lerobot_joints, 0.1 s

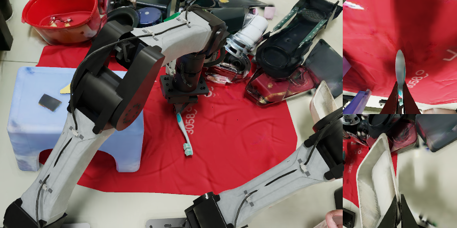R joints -73 125 108 -81 -32 -75, 202 -502 106, 47 28 -84, 8 -96 -27, 8. L joints -44 135 113 -78 6 -51, 288 -144 31, -20 4 -98, 13 -99 -6, 10. Camera -117 -3 711, 50 -15 -85, -8 -99 13
{"right_j1.pos": -72.6, "right_j2.pos": 124.9, "right_j3.pos": 107.9, "right_j4.pos": -81.4, "right_j5.pos": -32.2, "right_j6.pos": -75.4, "right_grip.pos": 9, "left_j1.pos": -43.6, "left_j2.pos": 134.8, "left_j3.pos": 112.8, "left_j4.pos": -77.8, "left_j5.pos": 6.4, "left_j6.pos": -50.6, "left_grip.pos": 11}

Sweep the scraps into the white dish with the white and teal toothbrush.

{"right_j1.pos": -70.5, "right_j2.pos": 114.9, "right_j3.pos": 95.2, "right_j4.pos": -75.9, "right_j5.pos": -34.5, "right_j6.pos": -71.5, "right_grip.pos": 0, "left_j1.pos": -42.9, "left_j2.pos": 130.2, "left_j3.pos": 116.3, "left_j4.pos": -80.6, "left_j5.pos": 6.2, "left_j6.pos": -49.2, "left_grip.pos": 0}
